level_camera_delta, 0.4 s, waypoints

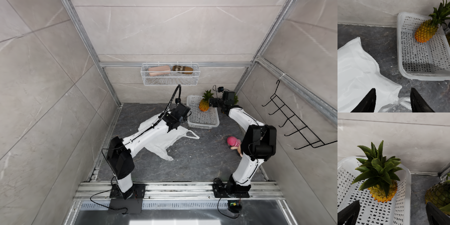R 380 593 631, 1 50 86, 100 -6 2, 92. L 82 559 445, 24 65 72, 97 -21 -13, 47. Camera 802, 0 76 65, 100 0 0

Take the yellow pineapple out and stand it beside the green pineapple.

R472492506500495500501 L500499500500500499499
